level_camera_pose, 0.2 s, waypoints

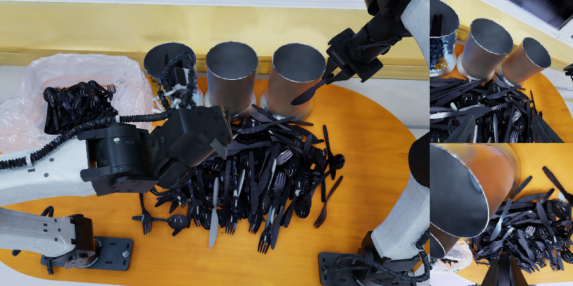R 238 507 442, -30 94 13, 61 30 -73, 11. L -14 470 323, 34 47 81, 87 -47 -10, 56. Camera 711, -2 87 49, 100 2 0
R559627361470594513561530427011 L497618331534547581587453490056

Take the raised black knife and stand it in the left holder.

R554619360462592512549531419000 L498611333531531590579438494056
